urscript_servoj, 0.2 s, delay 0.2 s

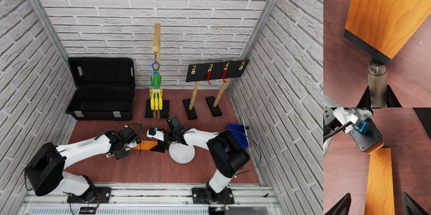R joints 35 96 48 -5 -43 -40, 247 0 87, -1 81 -59, 100 -1 -4, 77. L joints -42 82 46 -47 -19 23, 218 180 56, 29 16 -94, -85 -41 -33, 22. Camera -140 -39 904, 62 -1 -79, 0 -100 1
servoj([0.6036, 1.6717, 0.8392, -0.0882, -0.7427, -0.6919]) # right
rq_move(46) # right
servoj([-0.7307, 1.4253, 0.7985, -0.8148, -0.3324, 0.4070]) # left
rq_move(195) # left

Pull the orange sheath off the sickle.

servoj([0.6521, 1.7908, 0.8016, 0.1424, -0.6737, -0.5964]) # right
rq_move(44) # right
rq_move(255) # left
